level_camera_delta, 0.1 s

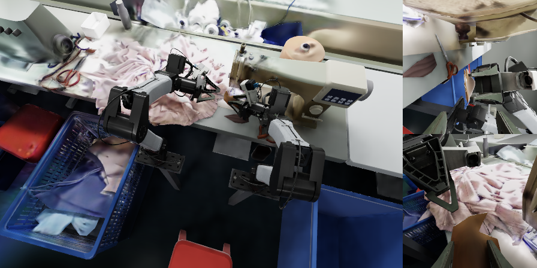R 130 669 459, -77 29 56, 62 17 77, 38. L 54 647 479, 95 28 -9, 27 -96 -11, 56. Camera 833, 0 91 42, 100 0 0

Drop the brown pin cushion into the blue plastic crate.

R500500500500500500462 L526510495492498504499
